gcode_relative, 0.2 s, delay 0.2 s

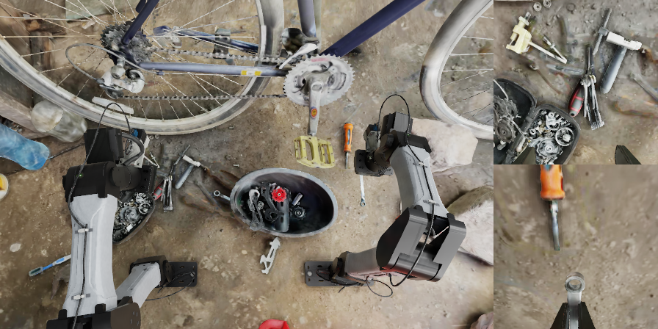R 304 -343 79, 8 0 -100, -10 -99 -1, 9. L 253 287 190, 30 -1 -95, -15 -99 -4, 61. Camera 50 19 910, 31 -1 -95, -1 -100 1

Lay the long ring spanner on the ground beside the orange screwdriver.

T1 G91 G1 X2.1 Y0.9 Z-9.8 A0.1 B0.3 C0.1 S0.0
T2 G91 G1 X10.8 Y-11.7 Z-5.1 A-0.1 B0.4 C-2.8 S48.3
